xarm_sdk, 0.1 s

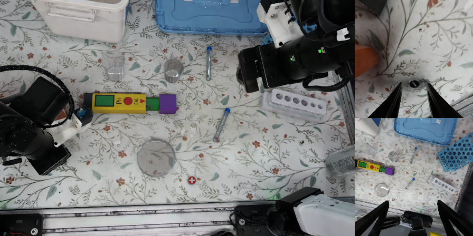R 254 -217 243, 33 8 -94, 24 -97 0, 93. L 163 193 17, 5 -8 -100, -77 -64 1, 45. Camera -1 3 694, 34 -12 -93, -4 -99 11
right.set_servo_cartesian([253.5, -216.9, 243.3, 179.9, -19.6, 13.8])
right.set_gripper_position(850)
left.set_servo_cartesian([162.8, 193.4, 16.7, 179.7, -5.3, -50.5])
left.set_gripper_position(415)

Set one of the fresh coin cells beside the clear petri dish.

right.set_servo_cartesian([253.3, -217.0, 243.2, 179.9, -19.5, 13.8])
left.set_servo_cartesian([162.9, 193.2, 16.8, 179.7, -5.4, -50.5])
left.set_gripper_position(403)
